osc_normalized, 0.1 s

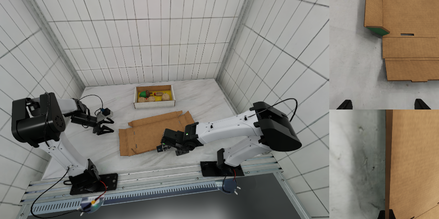R 145 -102 32, 46 6 -89, 88 15 46, 2. L 281 259 55, 8 -74 -67, -99 -15 5, 62. Camera -164 -1 675, 66 -7 -75, -11 -99 0

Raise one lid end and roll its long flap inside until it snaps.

[0.000, 0.000, 0.000, 0.000, 0.000, 0.000, 1.00, -0.001, 0.003, -0.030, -0.020, -0.005, 0.001, -0.34]
